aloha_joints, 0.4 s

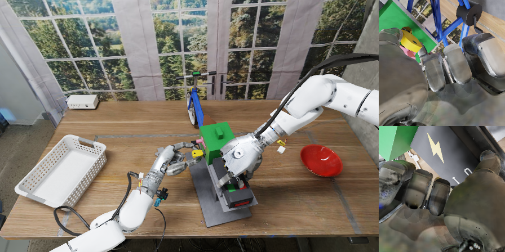R joints 42 -49 -103 -93 -70 66 -31, 434 -77 218, 20 6 -98, 29 -96 0, 69, tips -46 -127 240, -45 -212 240, -11 -149 138, 9 -149 135, 27 -154 126. L joints 53 54 41 -115 -19 -4 29, 529 36 210, 27 -94 -20, 94 30 -14, 28, tips -52 149 232, -52 186 233, -27 152 133, -6 155 129, 17 164 122. Camera 30 38 850, 70 4 -71, 5 -100 0
[0.927, 0.934, 0.722, -2.001, -0.332, -0.068, 0.505, 0.29, -0.052, 0.149, 0.232, -0.052, 0.186, 0.233, -0.027, 0.152, 0.133, -0.006, 0.155, 0.129, 0.017, 0.164, 0.122, 0.730, -0.855, -1.790, -1.632, -1.224, 1.146, -0.537, 0.73, -0.046, -0.127, 0.240, -0.045, -0.212, 0.240, -0.011, -0.149, 0.138, 0.009, -0.149, 0.135, 0.027, -0.154, 0.126]

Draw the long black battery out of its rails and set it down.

[0.917, 0.909, 0.746, -1.939, -0.250, -0.140, 0.532, 0.00, -0.052, 0.149, 0.232, -0.052, 0.186, 0.233, -0.027, 0.152, 0.133, -0.006, 0.155, 0.129, 0.017, 0.164, 0.122, 0.769, -0.846, -1.846, -1.634, -1.215, 1.119, -0.552, 0.27, -0.046, -0.127, 0.240, -0.045, -0.213, 0.240, -0.011, -0.149, 0.138, 0.009, -0.149, 0.135, 0.027, -0.154, 0.126]
